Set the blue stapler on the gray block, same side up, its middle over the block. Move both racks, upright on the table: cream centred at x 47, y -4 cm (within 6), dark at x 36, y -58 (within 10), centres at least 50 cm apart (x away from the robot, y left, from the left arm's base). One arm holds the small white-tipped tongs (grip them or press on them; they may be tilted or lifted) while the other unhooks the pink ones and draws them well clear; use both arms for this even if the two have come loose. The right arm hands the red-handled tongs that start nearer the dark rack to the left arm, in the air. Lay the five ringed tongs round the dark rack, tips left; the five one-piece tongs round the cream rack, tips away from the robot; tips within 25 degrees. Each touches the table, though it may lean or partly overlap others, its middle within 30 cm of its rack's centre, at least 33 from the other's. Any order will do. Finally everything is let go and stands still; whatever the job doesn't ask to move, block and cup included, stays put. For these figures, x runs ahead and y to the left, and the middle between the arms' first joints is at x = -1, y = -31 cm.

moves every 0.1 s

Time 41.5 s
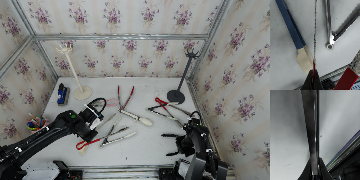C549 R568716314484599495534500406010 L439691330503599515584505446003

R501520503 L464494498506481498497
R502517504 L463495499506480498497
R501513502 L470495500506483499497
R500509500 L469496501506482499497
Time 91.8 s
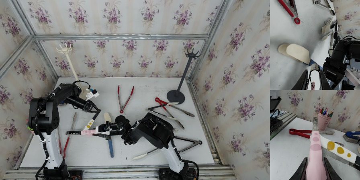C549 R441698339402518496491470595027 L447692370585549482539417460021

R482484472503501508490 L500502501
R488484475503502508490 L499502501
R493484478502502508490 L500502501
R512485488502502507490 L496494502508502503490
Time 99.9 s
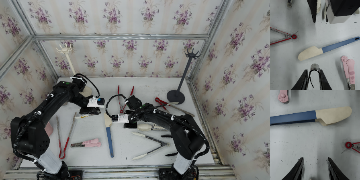C549 R487702356454588510490484598042 L450678361553585498492503400021

R537489514503501487500 L507510495509511509490
R543488520504502486500 L510512492509514510490
R534488515503502489500 L508509494507511508490
R535491512502502488500 L507509495507511508490
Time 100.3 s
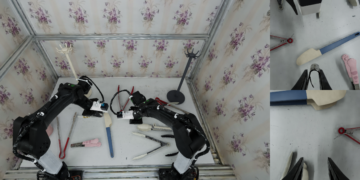C549 R497700362465592515490480597042 L454681359548587496479507402021

R538493512502502486500 L507510495508512508490
R545492518502503485500 L510514492508514509490
R535493514501503488500 L508511494506511508490
R536495513501502487500 L507511495506511508490
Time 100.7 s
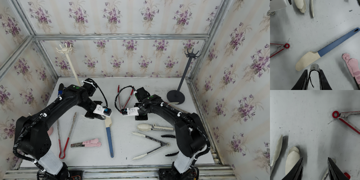C549 R507699369475595521491476597042 L458683356543590494467510406021

R538498512501502486500 L508512496507512508490
R545498517501503484500 L511516493507514509490
R536497512500503487500 L508514495505511508490
R535496513501502487500 L507516496504511509490
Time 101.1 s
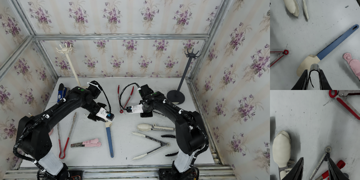C549 R517699375488596525490474596042 L461685353539592494455513411021

R537496513501502486500 L507517496504512509490
R545496518502503484500 L511519494505515510490
R536496513500503487500 L508515496504511508490
R536496512500503487500 L508515497504512508490
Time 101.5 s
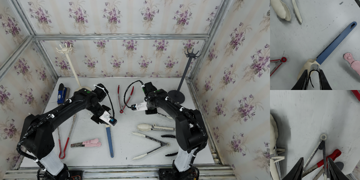C549 R526698381500596529490471595042 L465688351533594491444512418021

R537495513501502486500 L508515497504512508490
R545495517502503484500 L511517495505515509490
R536495512501503488500 L509513496504512507490
R536494513502503487500 L509512498505512507490
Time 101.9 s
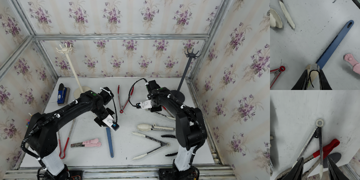C549 R537698386512594532488470595042 L469692348527596488433509426021

R537493516502502487500 L509512498505513507490
R543492522504503485500 L512514497505515508490
R534493517503503488500 L510510498504512506490
R521494508502502492500 L512512498504515507490
